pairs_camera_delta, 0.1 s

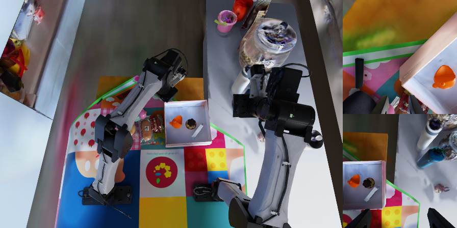R 238 -37 636, -2 -17 98, 100 -2 2, 71. L -26 -80 844, 6 23 97, 72 66 -20, 26. Camera 889, 1 -33 -94

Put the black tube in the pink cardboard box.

R: position x=+0 y=+0 z=+0 rotation rx=-0.1 ry=-0.1 rz=-0.1 | L: position x=-29 y=-17 z=+0 rotation rx=-0.7 ry=+2.2 rz=+5.2 grip=-1
